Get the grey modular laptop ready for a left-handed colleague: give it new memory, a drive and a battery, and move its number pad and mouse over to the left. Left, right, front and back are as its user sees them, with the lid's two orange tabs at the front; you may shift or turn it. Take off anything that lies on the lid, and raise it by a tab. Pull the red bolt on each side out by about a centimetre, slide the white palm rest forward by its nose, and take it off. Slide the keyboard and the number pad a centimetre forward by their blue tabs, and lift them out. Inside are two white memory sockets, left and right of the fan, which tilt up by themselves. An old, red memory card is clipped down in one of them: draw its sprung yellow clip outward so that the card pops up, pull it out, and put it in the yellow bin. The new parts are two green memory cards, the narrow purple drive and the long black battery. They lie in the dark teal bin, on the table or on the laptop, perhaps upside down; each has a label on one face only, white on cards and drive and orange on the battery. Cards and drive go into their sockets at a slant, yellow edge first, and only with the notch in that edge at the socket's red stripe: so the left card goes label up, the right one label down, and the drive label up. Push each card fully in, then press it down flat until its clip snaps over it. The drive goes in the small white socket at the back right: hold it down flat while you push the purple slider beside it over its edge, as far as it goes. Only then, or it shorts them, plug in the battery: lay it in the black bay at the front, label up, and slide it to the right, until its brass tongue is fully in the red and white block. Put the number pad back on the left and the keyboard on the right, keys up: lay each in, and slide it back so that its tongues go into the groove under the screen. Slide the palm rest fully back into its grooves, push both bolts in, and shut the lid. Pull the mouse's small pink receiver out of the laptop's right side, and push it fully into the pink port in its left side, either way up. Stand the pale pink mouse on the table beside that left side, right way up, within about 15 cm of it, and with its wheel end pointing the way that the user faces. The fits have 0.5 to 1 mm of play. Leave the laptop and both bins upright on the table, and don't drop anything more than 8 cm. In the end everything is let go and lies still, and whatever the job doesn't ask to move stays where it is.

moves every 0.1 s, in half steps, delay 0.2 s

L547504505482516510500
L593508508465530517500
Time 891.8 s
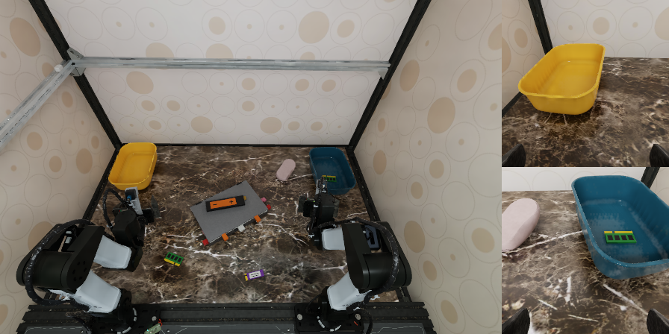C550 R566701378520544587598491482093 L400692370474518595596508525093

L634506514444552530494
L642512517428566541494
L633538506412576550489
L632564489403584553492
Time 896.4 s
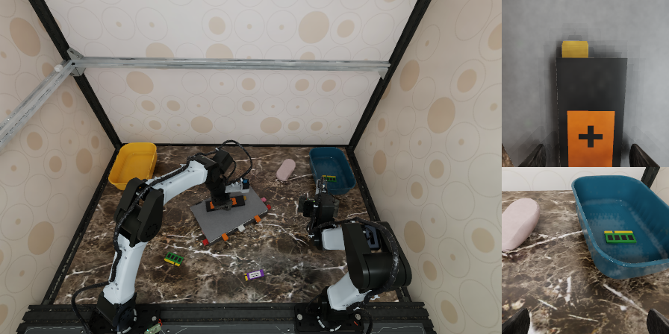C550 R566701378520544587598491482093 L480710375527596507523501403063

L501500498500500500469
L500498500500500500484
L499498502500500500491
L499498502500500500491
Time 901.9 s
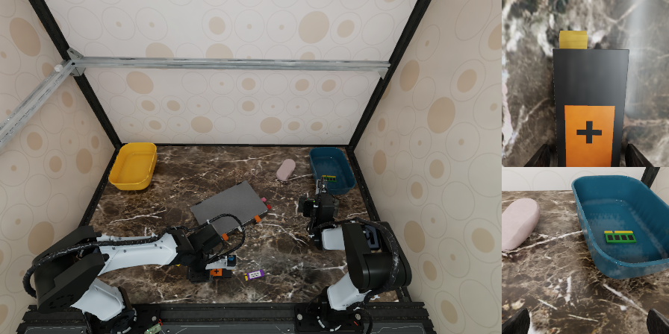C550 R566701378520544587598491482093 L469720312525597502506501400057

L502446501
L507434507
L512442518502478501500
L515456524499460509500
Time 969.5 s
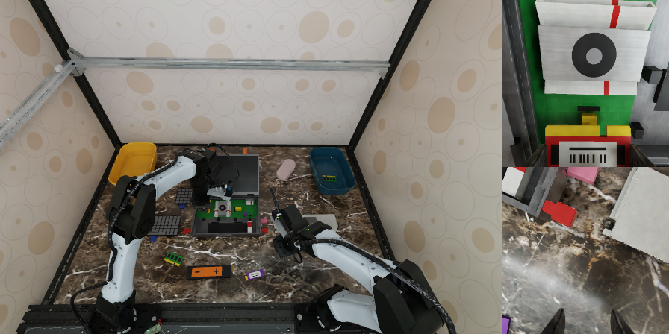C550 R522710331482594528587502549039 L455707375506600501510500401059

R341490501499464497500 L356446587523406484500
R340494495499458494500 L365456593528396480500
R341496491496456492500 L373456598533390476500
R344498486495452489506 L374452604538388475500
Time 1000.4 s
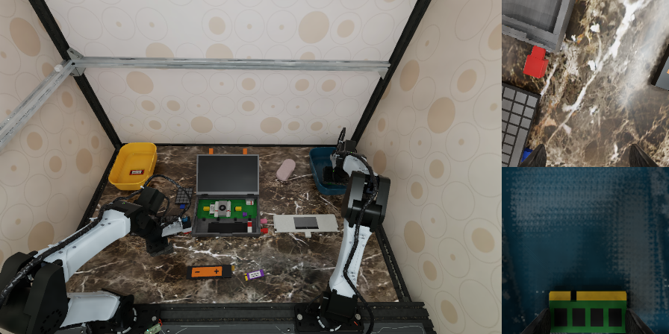C550 R589714407502595532600501492059 L434704331523597510536500407062

R380356483509438489500
R348408465502422489500
R338440458498412492500
R342464453497406491500
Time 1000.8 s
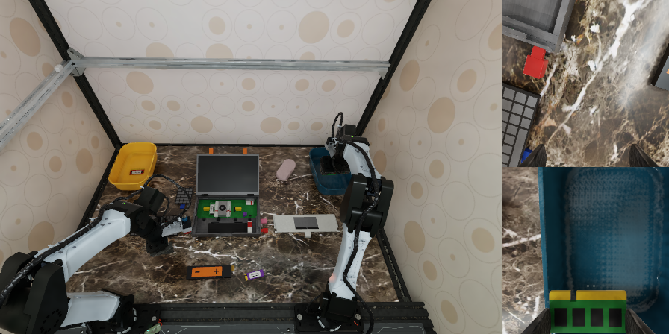C550 R575694403498595531598496517059 L435704331524597510536500407062

R345472455498400492500
R345476455502396494500
R342476456502394497500
R341482455503398499500
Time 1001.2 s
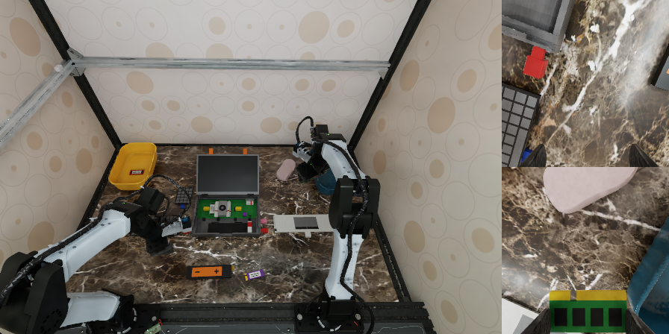C550 R550695392491598517578497562059 L435704331524597510536500407062

R339486457503400499500
R340498459503406502500
R342508460501414503500
R346524465501428506500
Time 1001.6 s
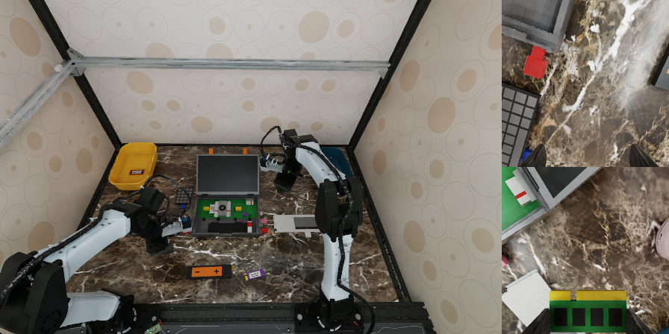C550 R526696381488599506537499593059 L435704331524597510536500407062

R349536468501442506500
R372538476503464507500
R392538489506480509500
R421530510509494511500
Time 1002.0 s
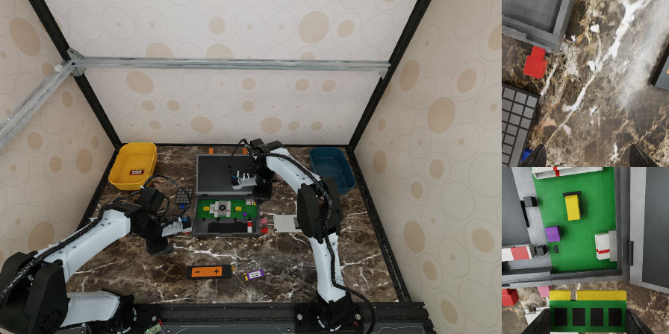C550 R507701372490599498506503600059 L435704331524597510536500407062

R440526523511500512500
R452528526511504512500
R454530522509504511500
R452532519508502510500
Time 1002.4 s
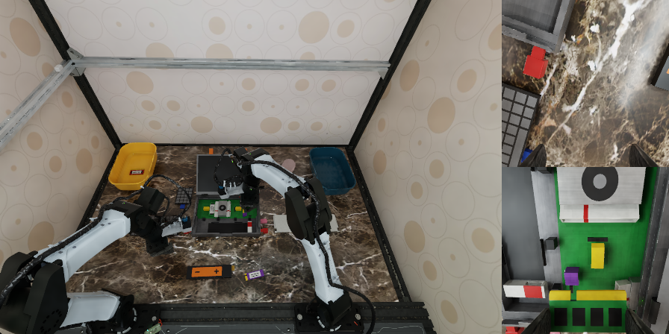C550 R498707370490599497499503600059 L435704331524597510536500407062

R450532517508502510500
R459522519508502510500
R466512519508502510500
R472504520508504510500
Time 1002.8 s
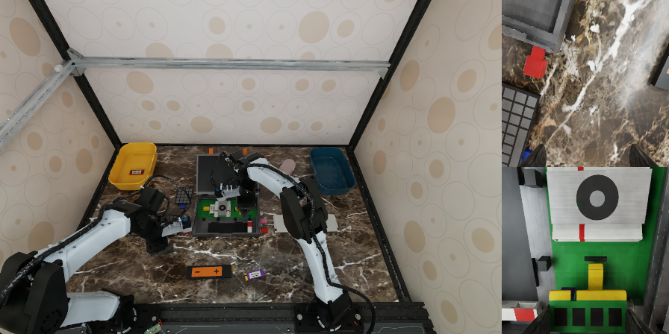C550 R495712370490599497499503600059 L435704331524597510536500407062

R475502517506502509500
R475502517506502509500
R475502517506502509500
R477502513506502509500
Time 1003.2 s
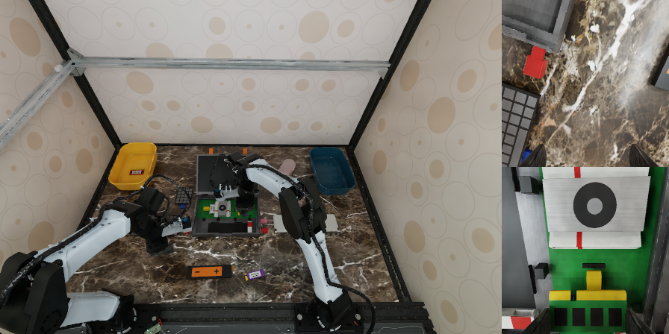C550 R494712370489599498499502600059 L435704331524597510536500407062

R481498511504502508500
R483498508503500507500
R491498503
R497496501
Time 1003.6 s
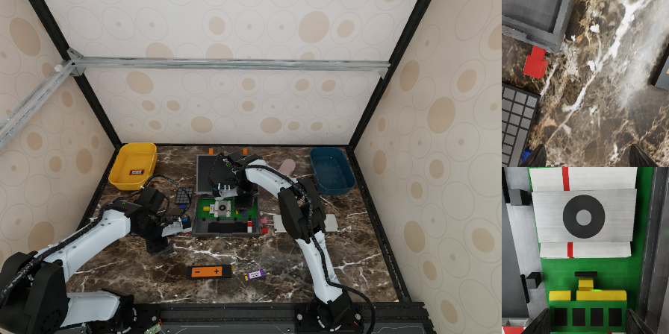C550 R492713372487599501500499600059 L435704331524597510536500407062

hold
hold
hold
R501496503
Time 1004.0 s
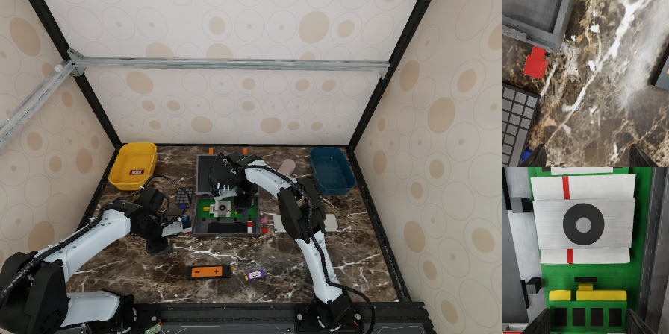C550 R491713372486599500500500600059 L435704331524597510536500407062

hold
hold
hold
hold
